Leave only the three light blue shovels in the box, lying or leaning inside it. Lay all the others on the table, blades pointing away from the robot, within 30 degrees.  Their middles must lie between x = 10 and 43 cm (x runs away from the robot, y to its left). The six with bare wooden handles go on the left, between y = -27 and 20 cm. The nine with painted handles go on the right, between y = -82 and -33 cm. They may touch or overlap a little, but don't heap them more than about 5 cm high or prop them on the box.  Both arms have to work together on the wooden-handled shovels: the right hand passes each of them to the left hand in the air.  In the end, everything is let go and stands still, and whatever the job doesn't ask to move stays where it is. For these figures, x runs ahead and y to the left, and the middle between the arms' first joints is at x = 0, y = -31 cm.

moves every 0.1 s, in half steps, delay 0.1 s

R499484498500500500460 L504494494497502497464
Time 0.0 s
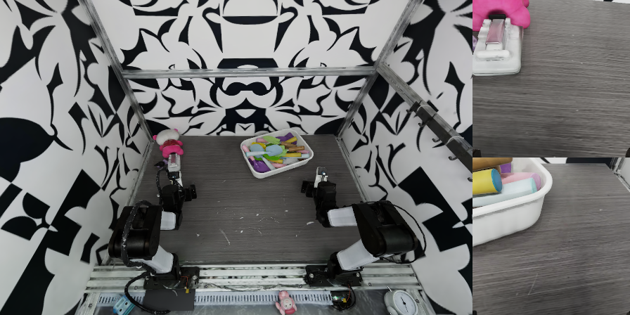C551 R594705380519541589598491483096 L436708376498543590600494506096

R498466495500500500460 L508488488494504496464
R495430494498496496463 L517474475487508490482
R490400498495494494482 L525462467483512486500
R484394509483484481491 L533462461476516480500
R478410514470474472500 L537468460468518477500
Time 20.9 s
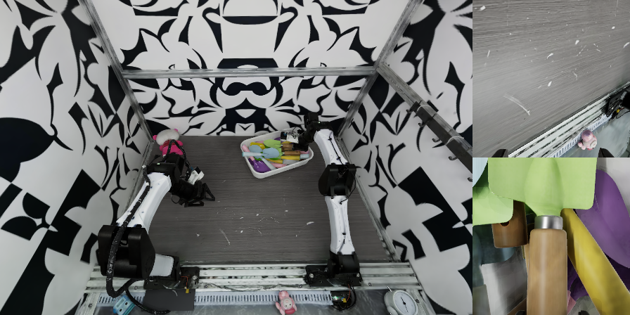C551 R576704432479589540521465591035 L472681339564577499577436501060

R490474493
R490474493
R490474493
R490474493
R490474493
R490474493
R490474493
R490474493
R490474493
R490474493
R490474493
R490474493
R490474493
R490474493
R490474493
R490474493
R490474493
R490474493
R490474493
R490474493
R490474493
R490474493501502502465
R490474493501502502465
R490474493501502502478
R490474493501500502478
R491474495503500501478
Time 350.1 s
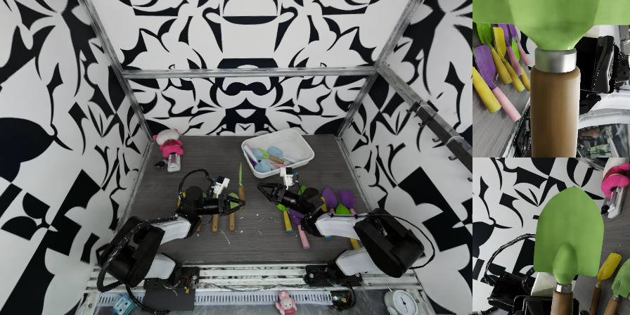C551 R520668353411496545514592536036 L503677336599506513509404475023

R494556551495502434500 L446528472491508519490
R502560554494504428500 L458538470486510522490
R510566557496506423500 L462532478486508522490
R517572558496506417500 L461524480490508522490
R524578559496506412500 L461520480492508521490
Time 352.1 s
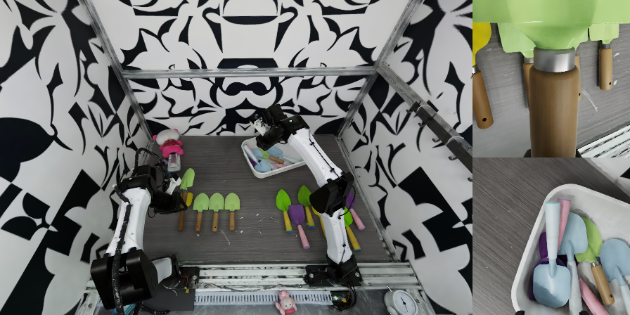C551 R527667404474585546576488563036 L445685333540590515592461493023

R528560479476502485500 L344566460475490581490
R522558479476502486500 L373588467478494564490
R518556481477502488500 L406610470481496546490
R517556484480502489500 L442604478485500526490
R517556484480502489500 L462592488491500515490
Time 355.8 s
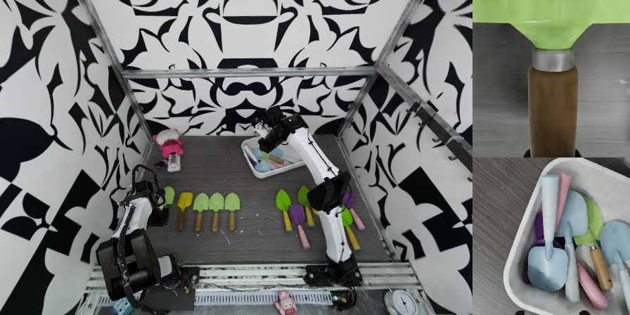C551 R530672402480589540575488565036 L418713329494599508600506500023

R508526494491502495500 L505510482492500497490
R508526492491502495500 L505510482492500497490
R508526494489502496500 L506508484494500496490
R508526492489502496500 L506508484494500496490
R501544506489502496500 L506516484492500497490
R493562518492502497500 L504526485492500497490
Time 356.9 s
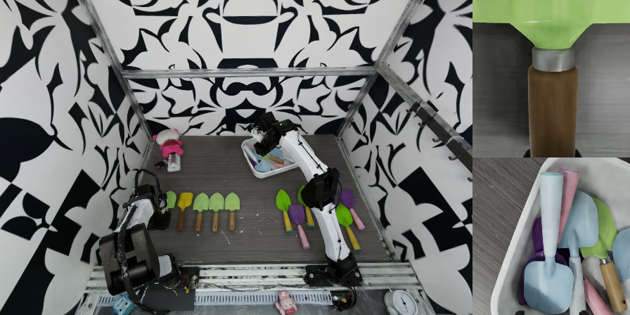C551 R527687408482591536575489565036 L419719327495600504600505500023

R484562538 L500510496
R483570540 L501508493
R486568533 L502508490
R489570525 L503508488
R492562521 L503508488
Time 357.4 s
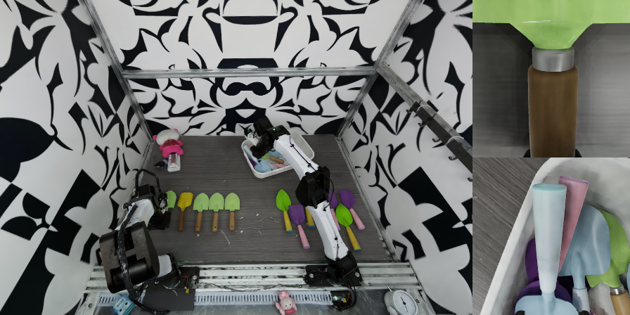C551 R524698414481591537575489565036 L419720328495600506600505500023

R494558516 L503508488
R496562511 L503508488
R498566505493502499500 L503508488
R500562504493502499500 L503508488
R501558502493502499500 L504506489
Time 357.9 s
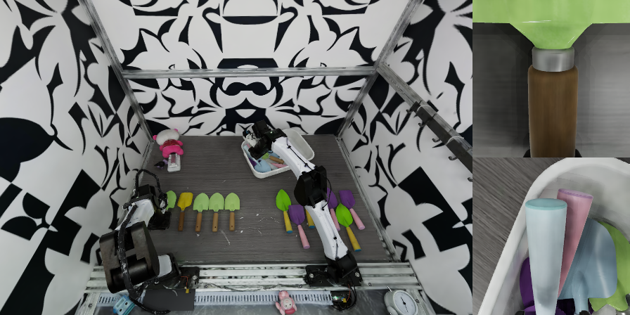C551 R522703418480590540575488565036 L419720328495600505600505500023

R503556501493504499500 L501504493
R503556501492504497500 L502504495
R503556501492504497500 L500502496
R504552500492504497500
R504540498493502499500
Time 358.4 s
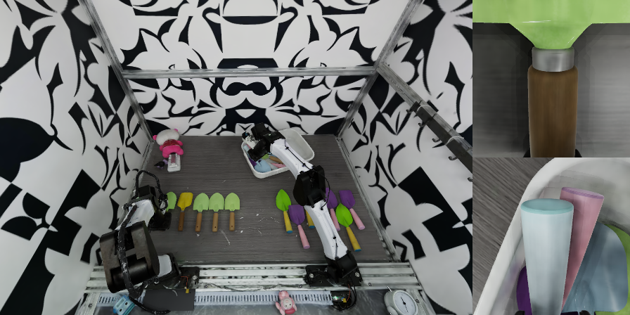C551 R522707419480590539575488565036 L419720327495600504600505500023

R504530498493502499500
R505528498493502499500
R505528498493504499500
R508526494493504499500
R506526495493504499500
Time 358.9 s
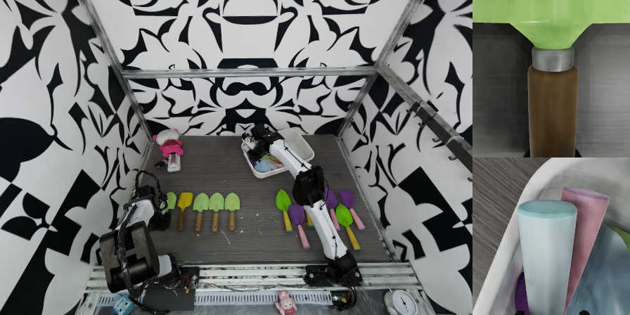C551 R522709419480590540575488564036 L419720327495600504600505500023

R508526494493504499500
R508526494493504499500
R508526494493504499500
R508526494493504499500
R508526494493504499500
R506524495495502498500
R505520496
R503514497
R499510498
R499508498
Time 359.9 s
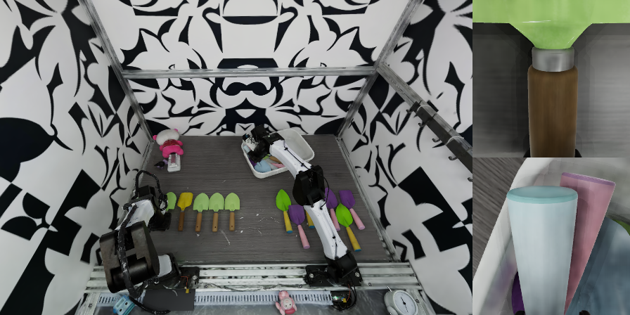C551 R523711419481591538576489564036 L419721327495600504600505500023

R500506500
R499506498
R499506498
R499506498
R501506497
R499506498
R501504497
R500502500
hold
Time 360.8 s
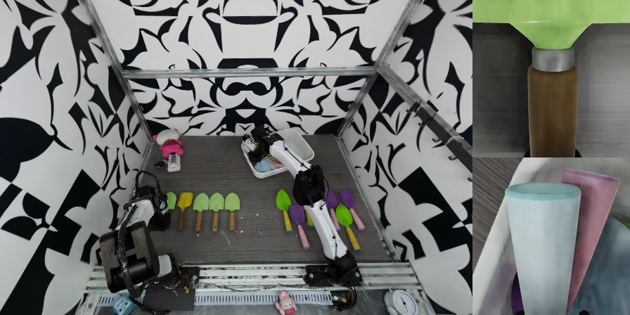C551 R523712419481591538576489564036 L419721327495600504600505500023

R500502500497500499464 L500498500500500500516
R499502498497500499464 L500494500500500500516
R500502500497500499482 L502476499500500500514
R501502497499500498482 L504458498
R500486500503500501482 L509428500501500497500
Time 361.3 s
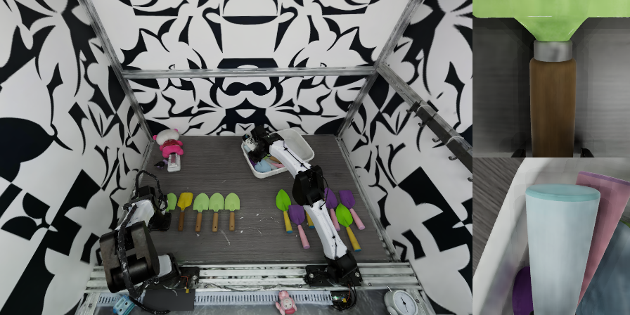C551 R523712419481591537576489564019 L419720326496600503600504500037

R499472503505500502490 L512406508504500494500
R498460505509500505490 L518400505502500490500
R493416514519500509490 L539394500498500477500
R488370523528500514490 L559388495494500463500
R491328515533500516490 L583390500494502452500
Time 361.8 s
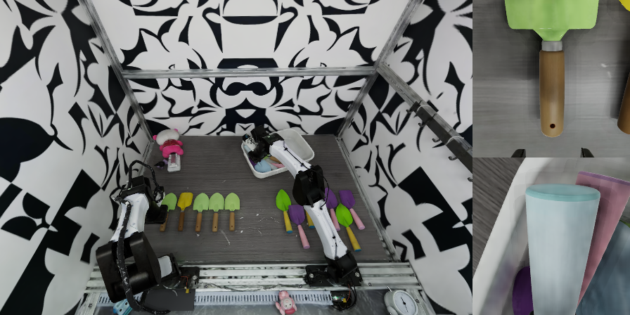C551 R523711419481590538576489564019 L420704329499600506600501500037

R493334514531500515490 L572426494494500461500
R494356511525500513490 L556466484490500472500
R497350499525500511490 L567462488488500468500
R502388495517500508490 L580452504492500462500
R504408489511500506490 L595444517496500456500
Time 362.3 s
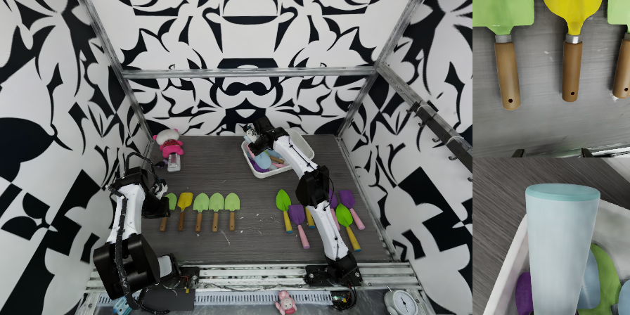C551 R522695421476585547577487563019 L430691330519598503598481499037

R501418493511500506490 L589454513497498460500
R500428496511500506490 L594462509495496459500
R498428496511500506490 L597464511494496457500
R499428498513500505490 L592464514495496460500
R498428496511500506490 L594466519495496460500
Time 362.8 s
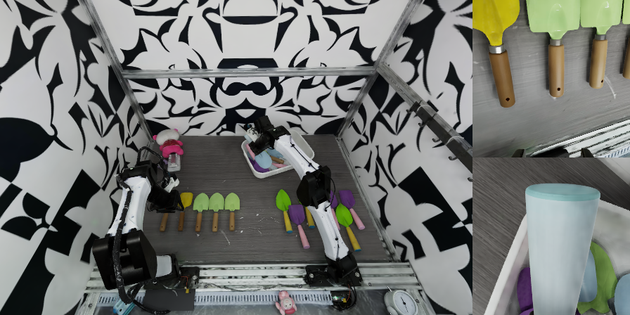C551 R522693420476585547577487563019 L444687333538592501592462498037

R498428496511500506490 L597468520496494462500
R498428496511500506490 L596470523498494461500
R499428498513500505490 L573472520500494470500
R499428498513500505490 L562476521500494476500
R497432499513500505490 L556482519500494480500
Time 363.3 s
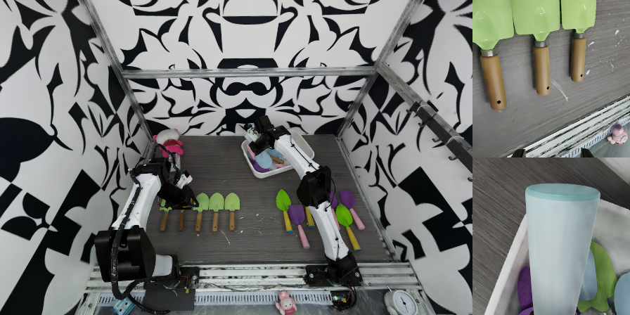C551 R522692420476585548577487562019 L459684335554584498584446500037

R497442499511500506490 L556484517501496482500
R497454499509500505490 L549484516502496484500
R497460499508500503490 L541486513500496485500
R496462500508500503490 L537488510499498487500
R497462499506500504490 L535490509499498487500
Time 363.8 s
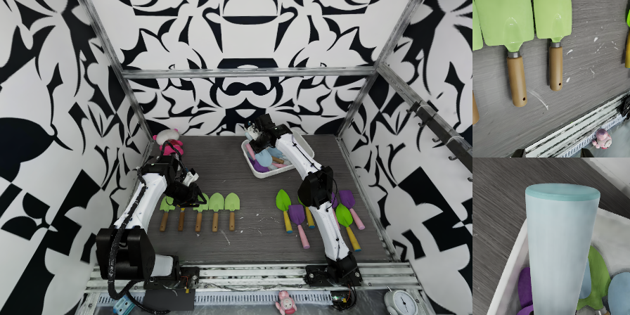C551 R522689420475584549577486562019 L466683338559581500581441500037

R498462501506500504490 L534492507499498487500
R497462499508500503490 L532490508499498487500
R496462500508500503490 L530492504498500490500
R496466500506500504490 L525492502498500490500
R498466501506500504490 L519494503499500492500
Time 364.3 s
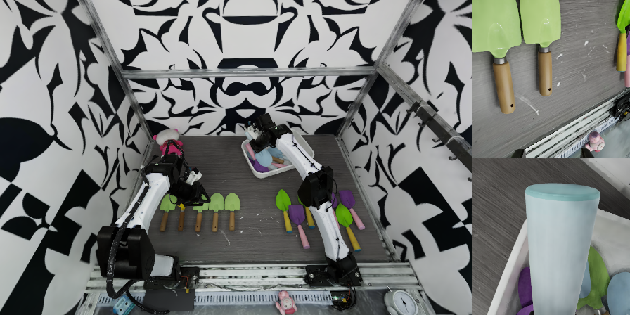C551 R522689420475583549577486562019 L470682339561579500579439501037

R498466501506500504490 L516492502499500492500
R496466500508500503490 L515492500499500492500
R496466500508500503490 L514492498499500492500
R496466500508500503490 L513492499499500494500
R498466501506500504490 L513494499499500494500
R498466501508500503490 L513494499499500494500
R498468501506500504490 L514494498499502494500
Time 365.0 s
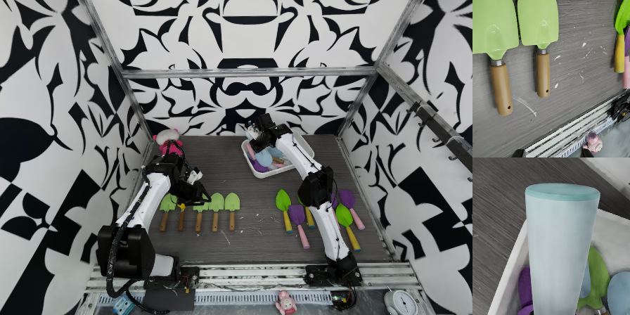C551 R522688420475583549577486562019 L470682339561579500579439501037

R498468501506498504490 L514494496499502494500
R498470501506498504490 L514494496499502494500
R498470501505498502490 L512494497498502495500
R496470502507500501490 L512494497498500495500
R498470501507500501490 L512492497498500495500
R498472501505500502490 L514492496498502495500
R498472501505500502490 L514492496499502494500
R498472501505498502490 L512492497499502494500
R498472501505498502490 L512492497499500494500
R498472501505498502490 L512492497498500495500
R496472500505498502490 L512492497498500495500
R496472500505498502490 L512492497499502494500
R498474501505500502490 L512492497499502494500
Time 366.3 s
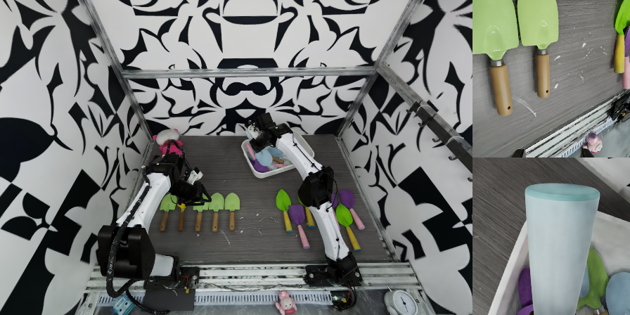C551 R522687420475583550578486562019 L470682339561579500579439501037

R500480500 L512492497499502494500
R500482500 L512492497499500494500
R499482498 L512492497498502495500
R520482506505500496490 L512494497498502495500
R541482514506500493490 L512492497499500494500
R586484530510500478490 L512492497499500494500
R629486543513502466490 L512492497499500494500
R657490553516504451490 L512492497499502494500
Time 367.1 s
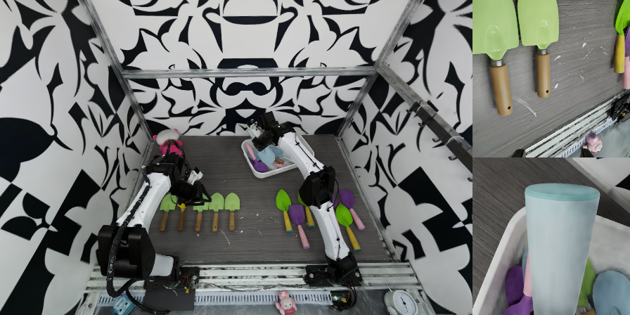C551 R528687423479583552577482561019 L470683339561579500579439502037

R666494553515504441490 L512492497499502494500
R661504551512502438490 L512492497499502494500
R654512550507500438490 L512492497
R635546547503498448490 L510494498
R621588545496498458490 L510494498
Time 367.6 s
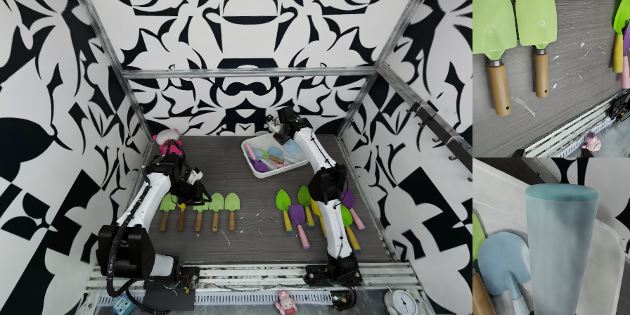C551 R562683435509578562569451553019 L471682339562578500578438502037

R577632529487498471490 L510494498
R537642519485496481490 L510494498
R507628516491496489490 L510494498
R490620511492494492490 L510494498
R491604509495496494490 L507494497
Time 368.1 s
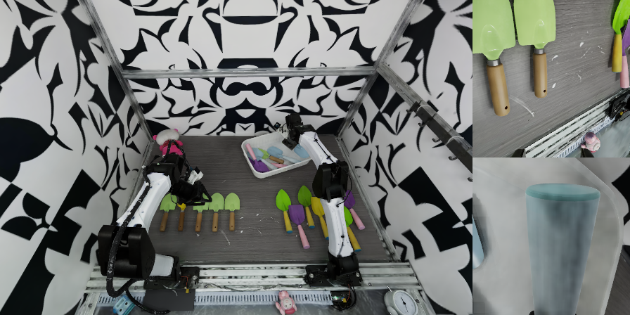C551 R574702437518581556564447556019 L471682339563578500578437501037

R491588509498496495490 L504496498
R492578508
R494574505
R495564502496498495490
R493560499496498495490
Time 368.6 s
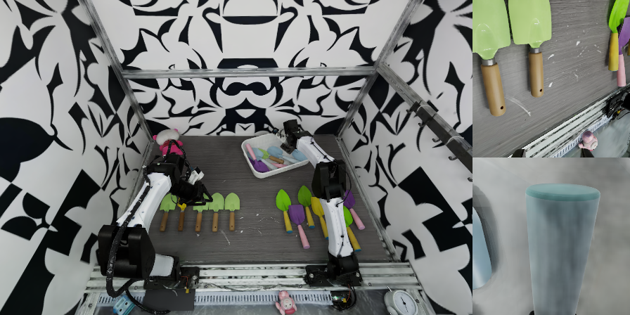C551 R573708438518580557563446556019 L472682339564577499577436501037

R495554498494498496490
R496552495493498494490
R494548496494498496490
R496548495493498494490
R496548495493498494490
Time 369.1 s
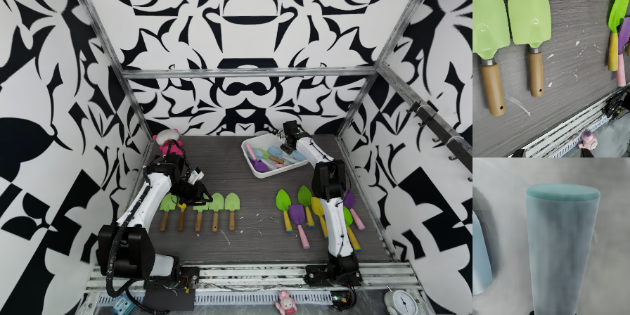C551 R573709439518580558563446555019 L472682339564577499577436501037

R495548494491498495490
R495550494491498495490
R495548494491496495490
R495548494491496495490
R495548494491498495490
R495550494491498495490
R495548494491498495490
R495550494491498495490
R495548494491498495490
R495548494491498495490
R495548494492498497490
R495548494491498495490
R495550494491498495490
R495548494491498495490
R495548494491498495490
R495548494491498495490
R495548494491498495490
R495548494491498495490
R496544495494498496490
R497528497
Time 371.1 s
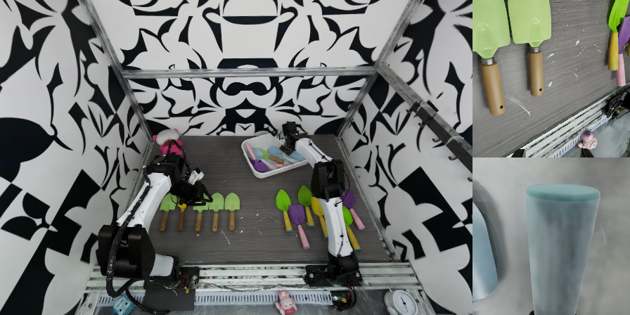C551 R573713438518581556562446557019 L472682339564577499577436501037

R500510500
R502506499
R502506499
R504506498
R504506498
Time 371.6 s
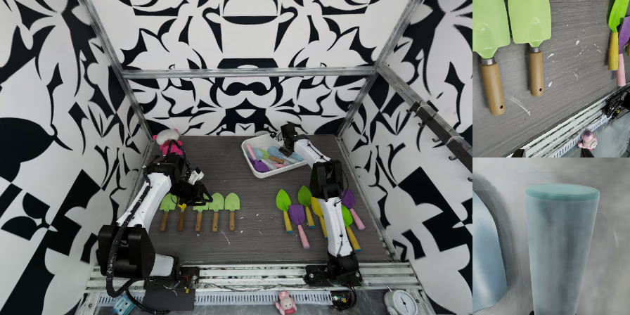C551 R572715438519581556562446557019 L472682339564577499577436501037

R504504498498500501524
R504500498498500501524
R500486489498500501519
R496470480
R484430459499500507500
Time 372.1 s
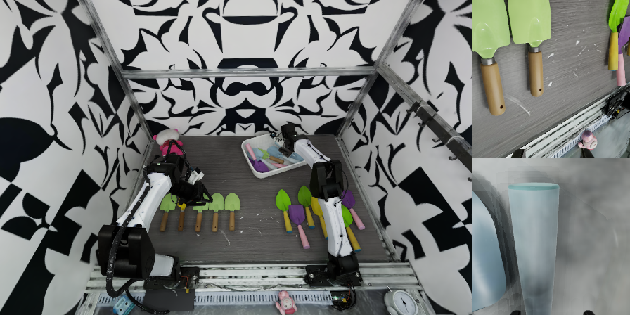C551 R572715438519581556561446558041 L472682339564577499577436501037

R471388441500502515500
R447344436504506533500
R427318445509510549500
R400348442504514562500
R380390437496514570500
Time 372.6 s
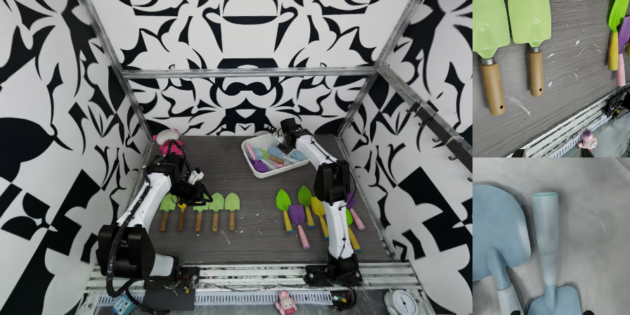C551 R565698430510582556569453556041 L472682339564577499577436501037

R364436421489514573500
R359460410484514573500
R372470408484514566500
R384464422489514560500
R416458450497512543500
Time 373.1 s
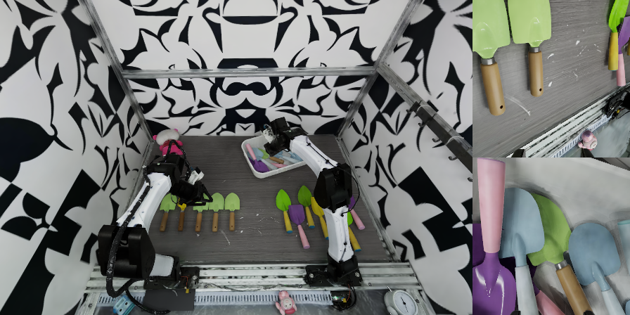C551 R540693415484586549584486553041 L472682339564577499577436501037

R441456467503510531500
R469454485505508522500
R488456492505506515500
R497454497506504513500
R497456497507502510500
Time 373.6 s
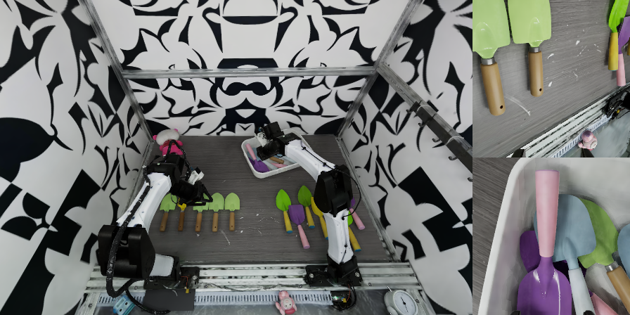C551 R530693410476585547587497549041 L472682339564577499577436501037

R497456497507502510500
R498456496507502510500
R498456496507500510500
R498458496506500508500
R499458494506500508500
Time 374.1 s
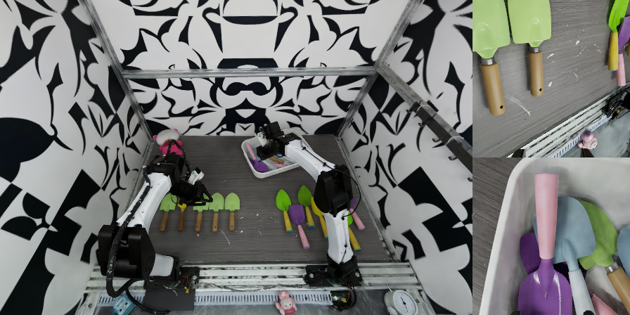C551 R530693411476584548587498549041 L472682339564577499577436501037

R499458494506500508500
R499458494506500508500
R499458494506500508500
R499458494506500508500
R498462496506500508500
R500474500502500505500
R500494500
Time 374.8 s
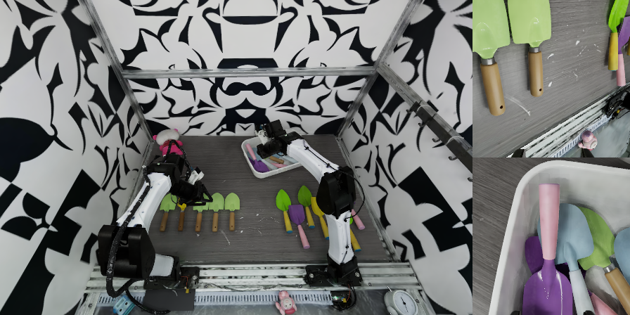C551 R530687410473582550587499549041 L472682339564577499577436501037

R500506500
R500508500
R503508501
R503508501
R503508501
R503508501
R503508501
R500508500
R500508500
R498506501
R499508503
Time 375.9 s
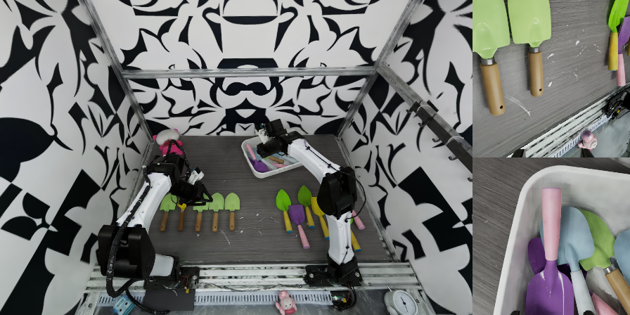C551 R529686409472582550587500549041 L472682339564577499577436501037

R492518517
R483528531
R474550549495502498500
R469580558489502494500
R476588546486502493500
R482600532485500491500
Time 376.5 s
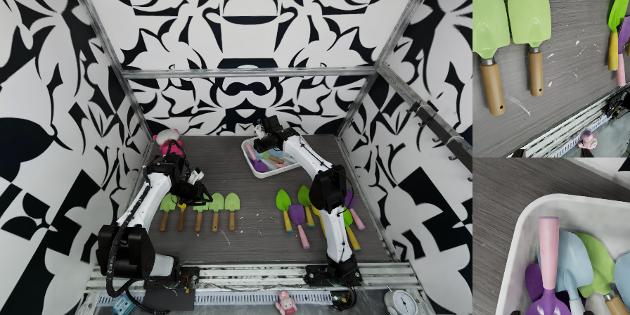C551 R525688419471580552587500549041 L472682339564577499577436501037

R487598519486500493500
R486590522490500493500
R489574514493500494500
R490568511494500496500
R490562511
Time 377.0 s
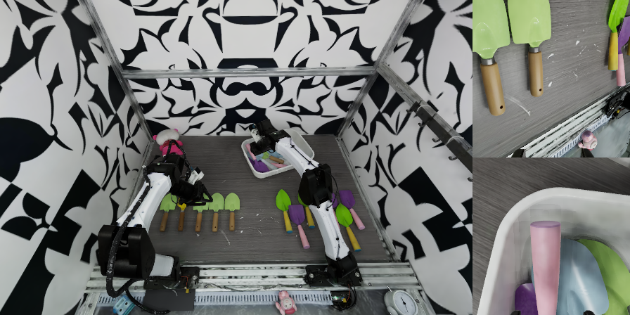C551 R523701423473584548587500548041 L472682339564577499577436501037

R487560515
R486560517
R487556515
R489548514
R488544512
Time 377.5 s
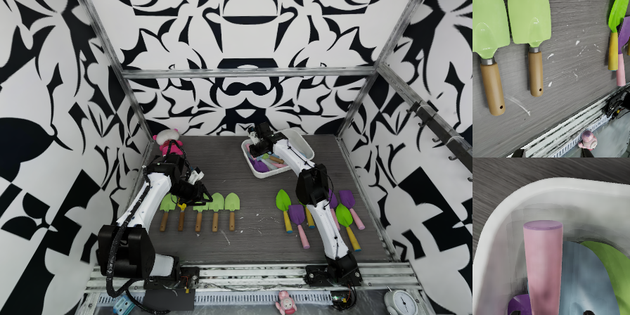C551 R522707425474584547588501548041 L472682339564577499577436501037

R488542512
R488546512
R489544509
R490540507
R491534504
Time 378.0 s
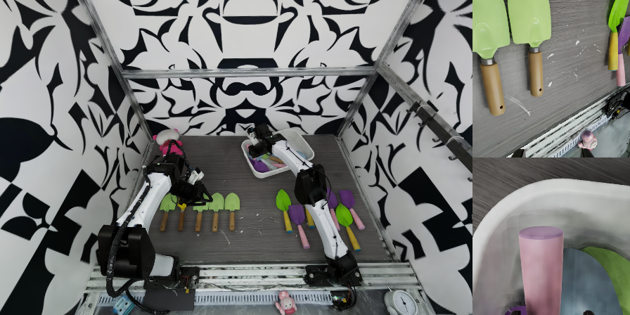C551 R522709426474584547588500548041 L472682339564577499577436501037

R491530504
R491530504
R493528503
R496522502
R499510503
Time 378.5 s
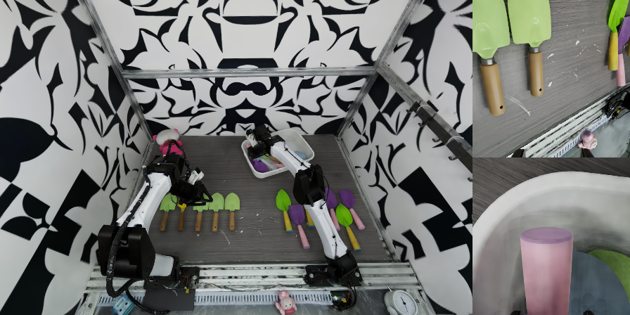C551 R521713427474585546587501549041 L472682339564577499577436501037

R502504504
R501506502
R501508502
R501508502
R503508501
R503510501
